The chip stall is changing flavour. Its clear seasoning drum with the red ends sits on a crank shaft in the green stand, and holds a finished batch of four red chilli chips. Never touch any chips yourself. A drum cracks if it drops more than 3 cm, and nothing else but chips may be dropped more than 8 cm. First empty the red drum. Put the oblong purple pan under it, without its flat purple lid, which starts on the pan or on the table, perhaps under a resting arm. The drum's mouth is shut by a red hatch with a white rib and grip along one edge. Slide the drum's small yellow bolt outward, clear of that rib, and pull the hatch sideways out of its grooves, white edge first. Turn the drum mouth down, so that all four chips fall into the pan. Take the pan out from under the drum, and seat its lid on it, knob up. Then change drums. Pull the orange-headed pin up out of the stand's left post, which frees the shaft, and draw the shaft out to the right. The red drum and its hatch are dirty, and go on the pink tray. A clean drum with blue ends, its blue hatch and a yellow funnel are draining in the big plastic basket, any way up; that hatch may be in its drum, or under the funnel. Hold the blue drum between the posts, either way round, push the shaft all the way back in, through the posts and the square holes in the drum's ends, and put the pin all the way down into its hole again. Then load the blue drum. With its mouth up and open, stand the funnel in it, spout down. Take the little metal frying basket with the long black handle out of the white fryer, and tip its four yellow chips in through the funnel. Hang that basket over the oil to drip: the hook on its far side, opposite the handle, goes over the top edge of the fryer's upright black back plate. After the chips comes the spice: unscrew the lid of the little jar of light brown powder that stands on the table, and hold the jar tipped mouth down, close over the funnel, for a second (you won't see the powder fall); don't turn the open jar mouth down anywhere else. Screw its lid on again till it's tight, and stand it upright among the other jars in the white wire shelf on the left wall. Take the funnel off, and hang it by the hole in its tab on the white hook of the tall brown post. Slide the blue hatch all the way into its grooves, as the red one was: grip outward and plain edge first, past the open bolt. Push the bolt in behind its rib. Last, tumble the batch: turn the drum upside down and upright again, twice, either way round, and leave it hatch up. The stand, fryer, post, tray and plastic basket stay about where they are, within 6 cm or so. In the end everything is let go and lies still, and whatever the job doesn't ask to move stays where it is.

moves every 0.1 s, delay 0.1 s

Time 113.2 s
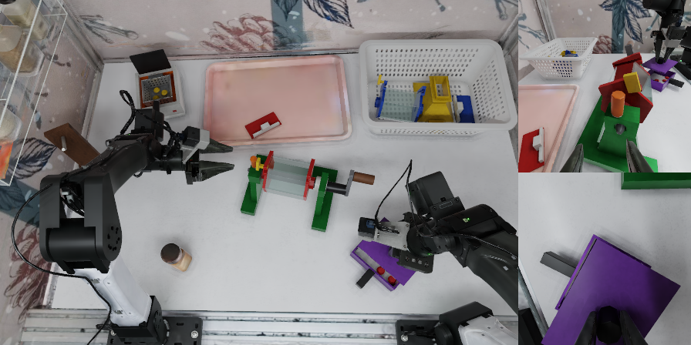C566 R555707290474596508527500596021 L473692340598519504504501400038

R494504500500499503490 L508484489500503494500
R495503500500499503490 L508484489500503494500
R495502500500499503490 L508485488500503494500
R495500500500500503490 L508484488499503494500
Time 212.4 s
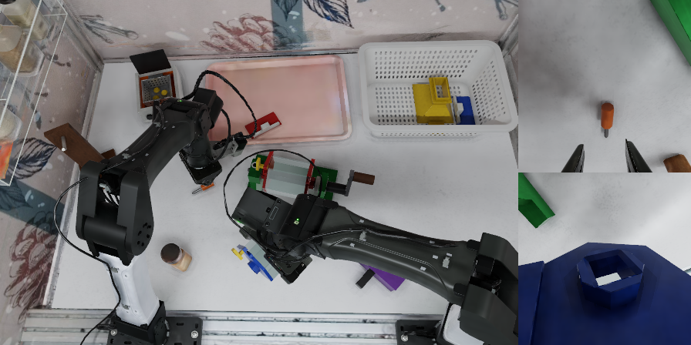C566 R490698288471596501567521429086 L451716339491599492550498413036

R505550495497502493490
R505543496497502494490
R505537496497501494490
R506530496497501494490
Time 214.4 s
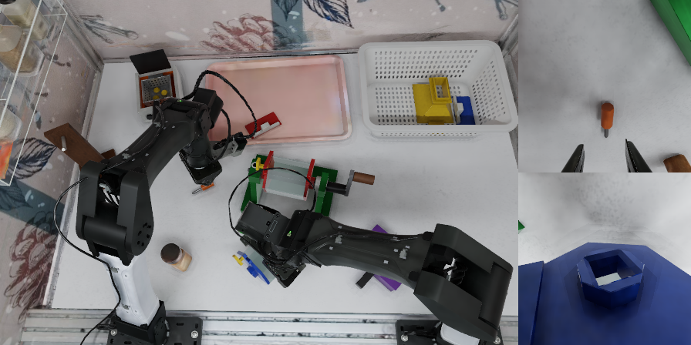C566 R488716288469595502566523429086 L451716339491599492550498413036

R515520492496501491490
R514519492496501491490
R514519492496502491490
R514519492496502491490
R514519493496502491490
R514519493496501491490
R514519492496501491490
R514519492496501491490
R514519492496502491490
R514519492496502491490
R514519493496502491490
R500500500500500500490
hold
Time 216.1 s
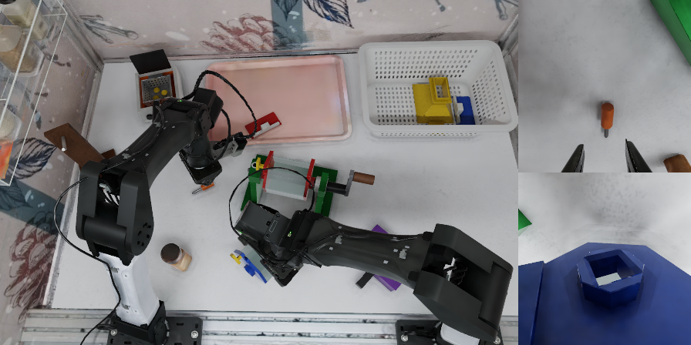C566 R486716289466594503566526429086 L451716339491599492550498413036

R511509495497501494490
R518519491495501489490
R522523489495502487490
R521523490495502487490
R519521491495502488490
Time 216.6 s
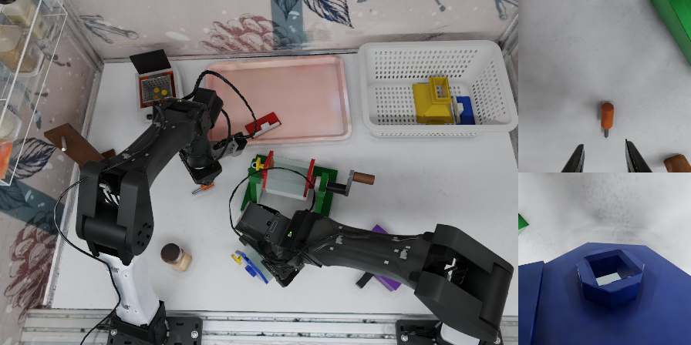C566 R487716289468595502566524429086 L451716339491599492550498413036

R517521492496501489490
R516520493496501490490
R515520493496501490490
R514520493496502490490
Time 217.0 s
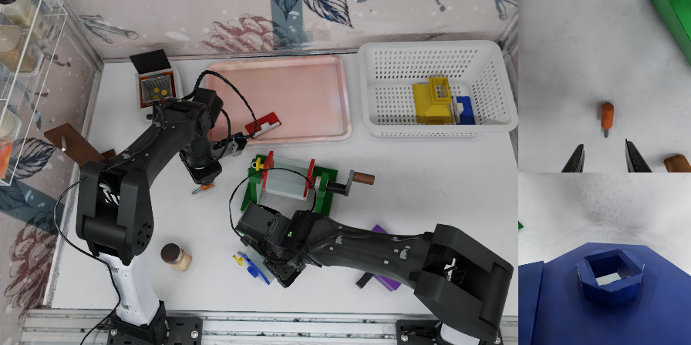C566 R488716288469595502566523429086 L451716339491599492550498413036

R514520493496502490490
R514519493496502491490
R514518493497501491490
R514518493497501491490
R514518493497501491490
R514518493496502491490
R514518493496502491490
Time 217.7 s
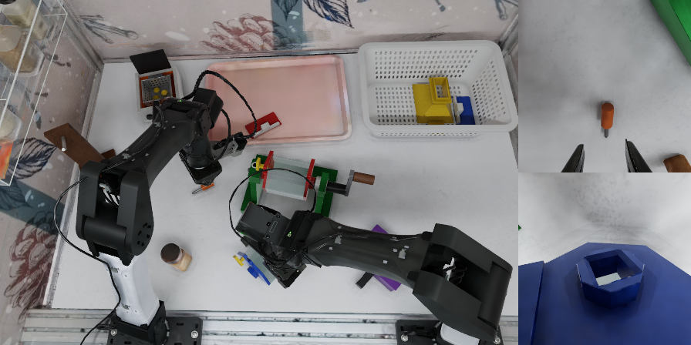C566 R488717288470595501567522429086 L451716339491599492550498413036

R513516494497501492490
R512514495497501493490
R511513495498501493490
R511513495498501493490
R511513495498501493490
R511513495498501493490
R511513495498501493490
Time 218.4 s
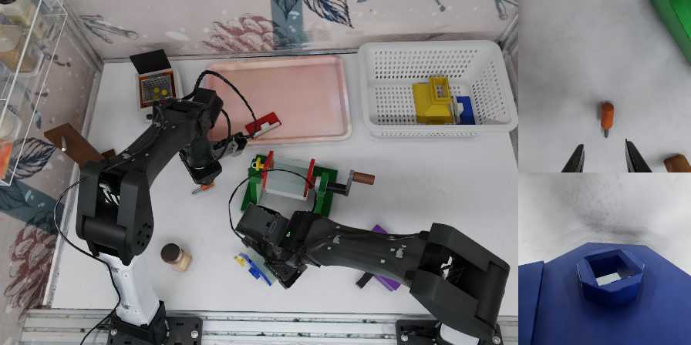C566 R489718288471596500567520428086 L451716339491599492550498413036

R510512495498501494490
R508508497498501496490
R504504499
R502501500
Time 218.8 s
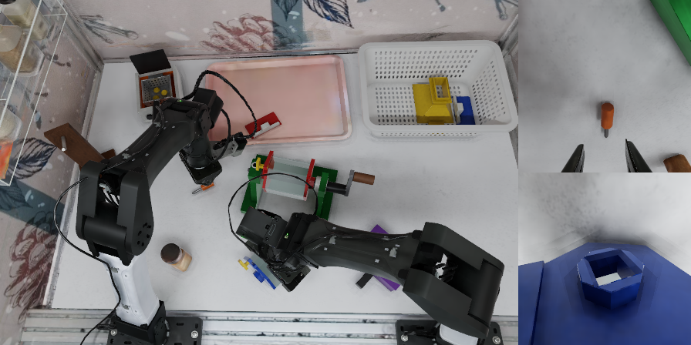C566 R491721286476597499567516428086 L451716339491599492550498413036

hold
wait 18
R500500500500500500514 L501494502
R500500500500500500509 L502488505501501500500
R500500500500500500509 L503474509502501499507
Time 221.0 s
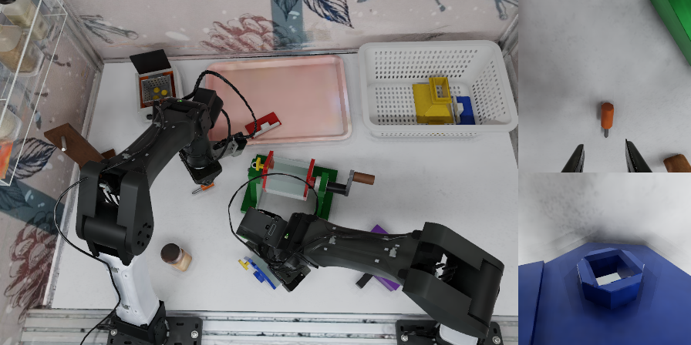C566 R491721286476597498567515427089 L451716339491599492550498413036

L503463511503501498507
L502463509
L503460504501502498507
L504458500500502498507
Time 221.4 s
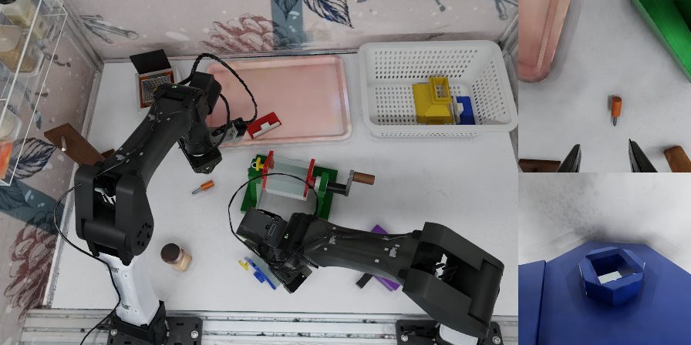C566 R491721286476597498567515427093 L453706344492600497549501413044

L504455499501502497500
L509454497502504496507
L513454494503506496507
L514459492503507496500
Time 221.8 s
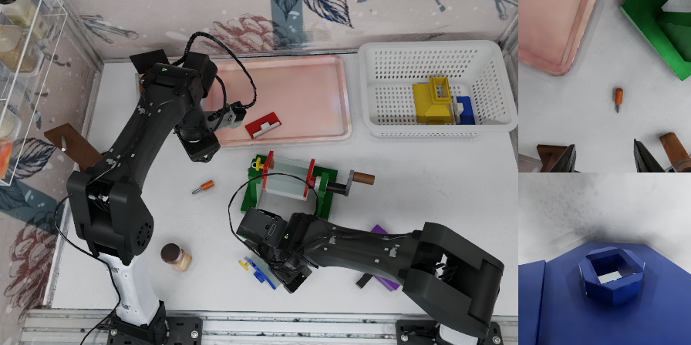C566 R491721286476597498567515427093 L454693346494600501548503412053

L522460492505510495505
L529459491507512494505
L528462492508511494500
L532461492510512493505
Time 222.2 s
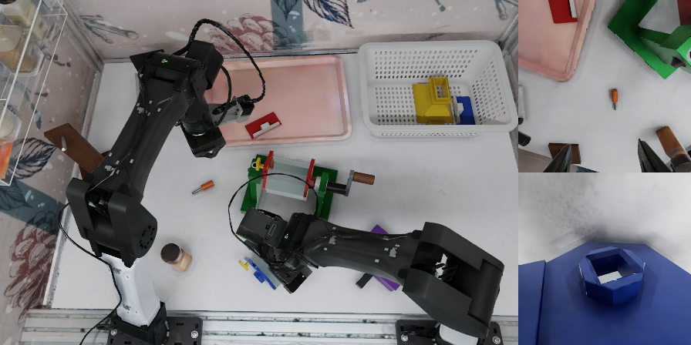C566 R491721286476597498567515427093 L459686346497600504541505409059

L534461492511514492505
L534464493511514492500
R500497500 L537462492512515491505
R501494500 L538461491513515491505
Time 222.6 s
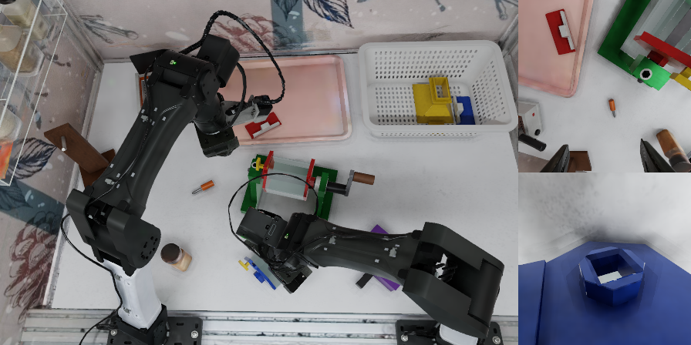C566 R491721286476597498567515427093 L470677343504599512528510404064

R501492500 L536462492513514491500
R503482500 L539465489513516490506
R506471501 L541469487512518489506
R504470501 L532475491510514491500
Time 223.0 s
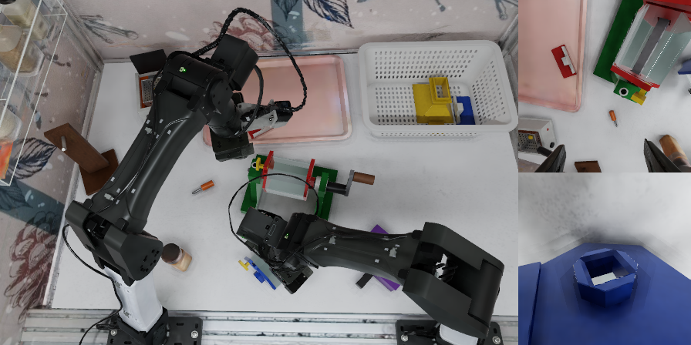C566 R492721286478597498567514427093 L480670339511598518514517402071

R506460501504497503500 L533489489507516491507
R510456500506495504500 L533503488504519493507
R510464500506495503500 L527504490503516494500
R513466499509493504500 L528510490502516494508
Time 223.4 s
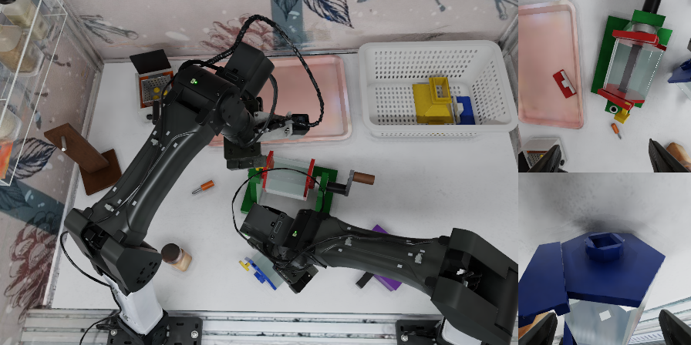C566 R494711285475597499568517428093 L489670335519597518499519402079

R517471497511491504500 L526515489501517493508
R521473496512489503500 L525520487500517494505
R523468494515486505494 L526523488501516493500
R524465493518484506494 L527522491502515492500
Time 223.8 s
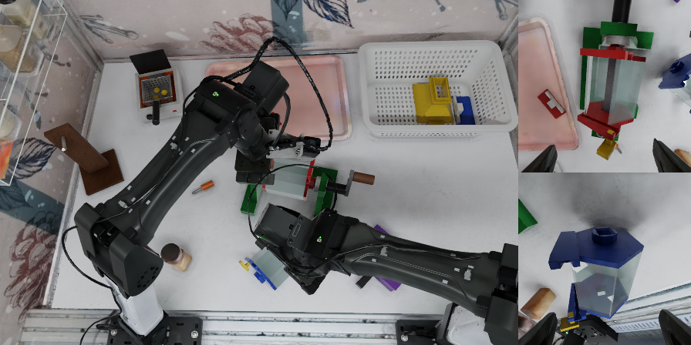C566 R499702284470595505571526435093 L494679330521597510484514402087

R520473495516487504500 L523514495503511492500
R520471496517486505500 L520505500504507492500
R521471496518485505500 L517501503505504493500
R519478497515487503500 L513500502504503494500
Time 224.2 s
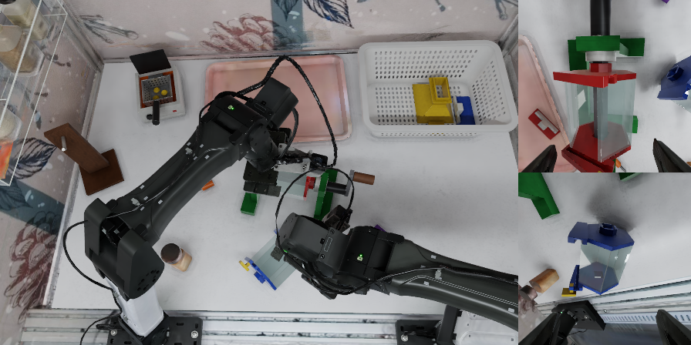C566 R505693281463592514577539449088 L498687328524597507476513404087

R519471497517486505493 L510498500503503495500
R521470496518485505493 L509494500503502495500
R519478496515488503500 L508493500502502495500
R521473496517487505500 L507493499502502496500
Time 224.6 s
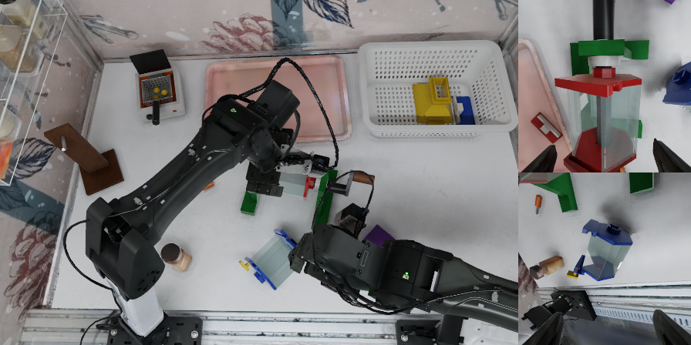C566 R510686279456587521579549463082 L499688329525596508475515404087

R523472497518485505500 L507493498501502496500
R527470498520482505494 L507493498501502496500
R527468500521481505494 L507493498501502496500
R526473504521480503494 L507493498502502496500
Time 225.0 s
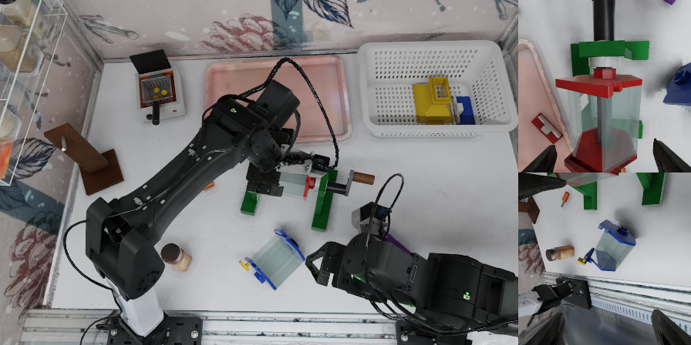C566 R518675277445579528578560485078 L499688329525596509475515404087

R525480505520479502500 L507493498502501496500
R522485507519477500495 L506494499502501496500
R519487506519476500500 L505494498501501497500
R516490509520473499495 L504494498501501497500
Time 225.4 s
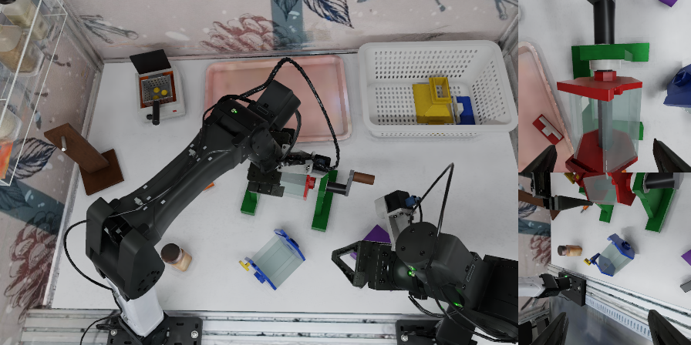C566 R528667280438571533577564507072 L500688329526596509475516405087

R513493510521471497500 L504494498501501497500
R511497514522469496495 L504494498501501497500
R509499515523467496500 L504494498501501497500
R507502520522466495495 L503494498501501497500
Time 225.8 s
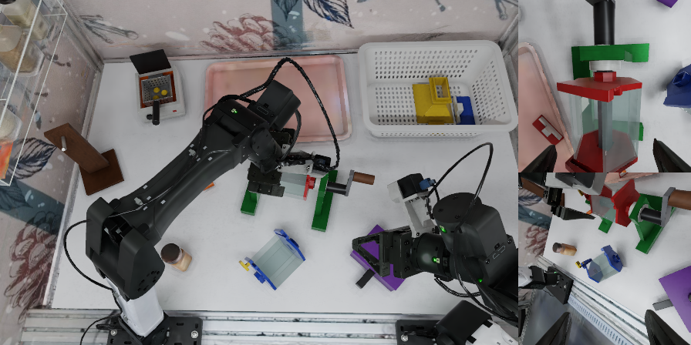C566 R535667287436569534577556530066 L500688329526596509475515405087

R506504523522466495500 L503494499501501497500
R505503525523465495495 L503494499
R505499527524465496500 L503494499
R506494530526466497500 L502494499
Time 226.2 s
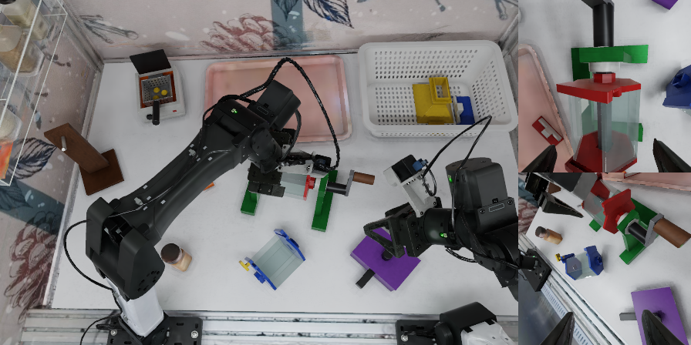C566 R541673296436572527572544554061 L501688328527596508474515405087

R507493532527467497500 L502494499
R508496532526468497494 L502494499
R508495532527468497494 L502494499
R508496532525470497494 L502494500
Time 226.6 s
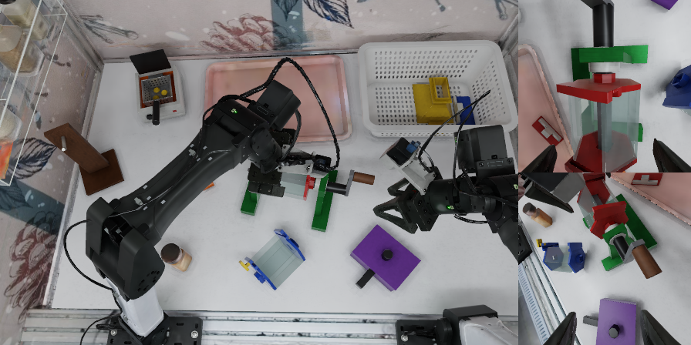C566 R546677308435573521557530577056 L501688328527596508474515405087

R507496529523473497500 L502495499
R504495522520477498500 L501497500
R499496517517481500500 L501498500
R496497514514485501500
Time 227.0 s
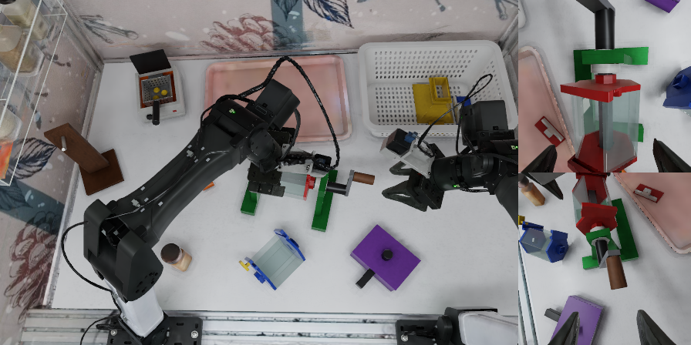C566 R550679317435574518540513591052 L501687328528595509474516405087

R494498513511488501500
R494497513510490502500
R494493511509493502500
R493493509507495503500
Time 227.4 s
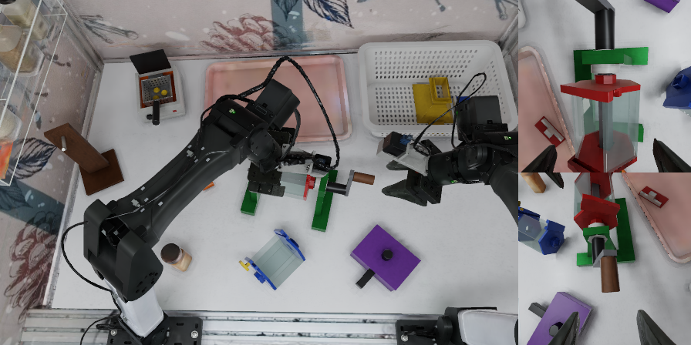C566 R550682320435574516531506595052 L501687328529595509474516405087

R491494507506496503500
R490496506505497503500
R488498505504497503500
R490499503503498503500
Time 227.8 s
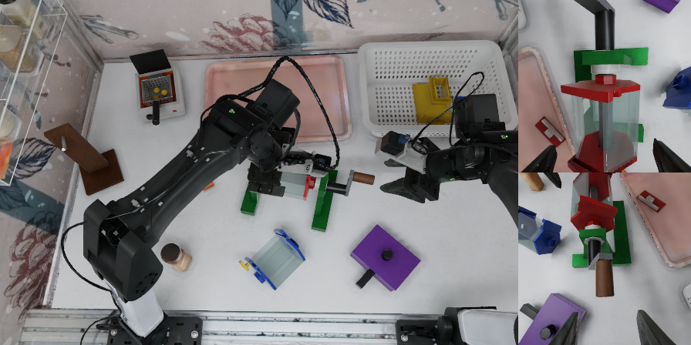C566 R549682322435574518528502596052 L501687328529595509474517405087

R492500502501498503500
R495500500
R495499500
R495498499
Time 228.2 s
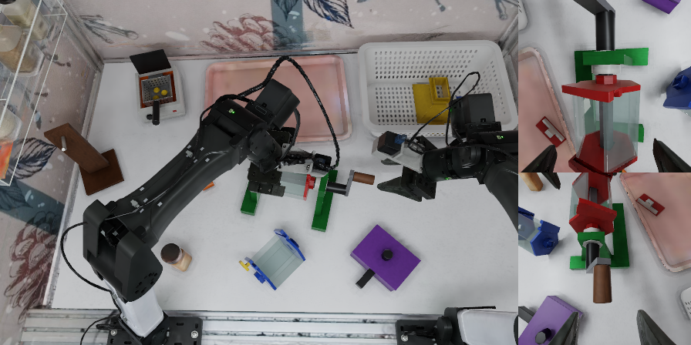C566 R548683322434573518527501596052 L501686328529595509474517405087

R495497499
R495497499
R495497499
R495497499
R495497499
R495497499
R496498500
R497498500
R498499500
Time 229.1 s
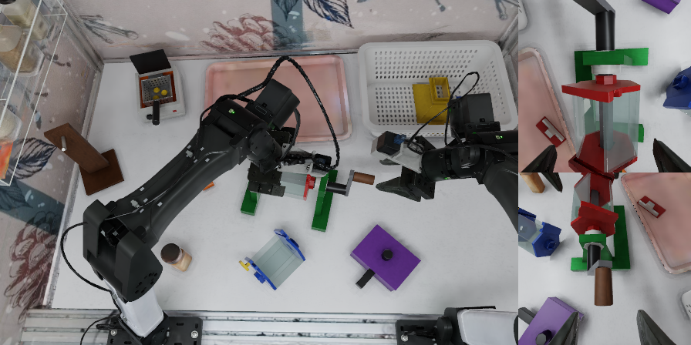C566 R547682322433572518527501596052 L501686328529595509474517405087

R498499500
R498499500
R498499500
hold
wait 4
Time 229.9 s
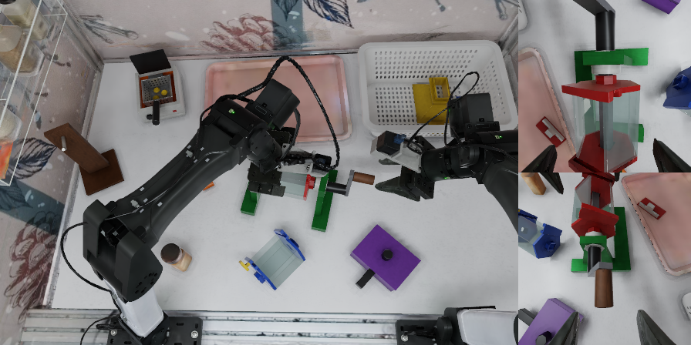C566 R547682322433572517526501596052 L501686328529595509474517405087

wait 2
R499502500 L501503500
R497504501 L502505500
R492509501 L504512501
R488514501 L506518502
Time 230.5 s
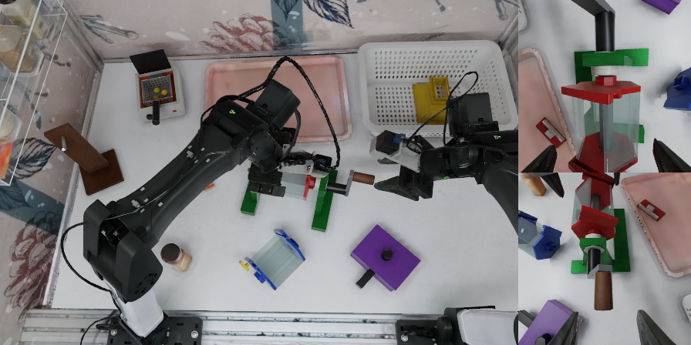C566 R546682323432571518526501597052 L502687328529595509474517405087

R491513501 L505515503
R493511504 L505516504
R495510506 L505517505
R494511505 L505521504
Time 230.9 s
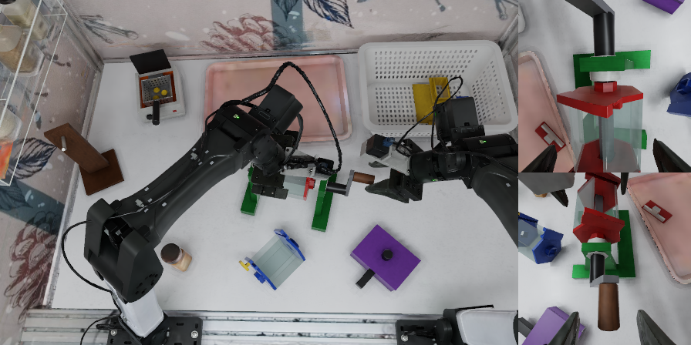C566 R542685322431571516525502597052 L503690328530595510473518405087

R496511503 L505519503
R498509504 L505519503
R499509504501502498500 L504521504498498502500
R499509504501502497500 L503523503497498502500
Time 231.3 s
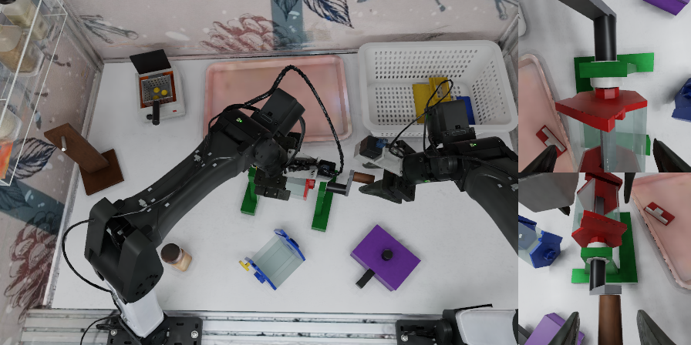C566 R539687323430570516525503597052 L504691328531594511473520406087

R500509503501502497500 L502523503497498503500
R501508503501502497500 L502522503497498503500
R502507503501502497500 L502521502497498502500
R503506503501502497500 L501519502497498503500
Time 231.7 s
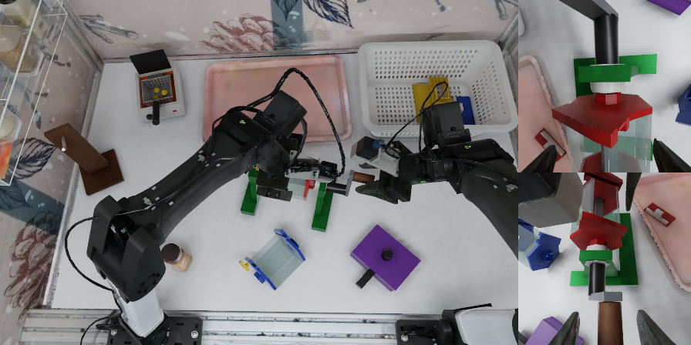C566 R538688323430570516525502597052 L505693329532594511473520406087

R504506503501502497500 L499518502497498503500
R504506502500501497460 L500516502497498503500
R504506501500501497460 L500515502497498503500
R504505501500501497467 L499515502497498503500
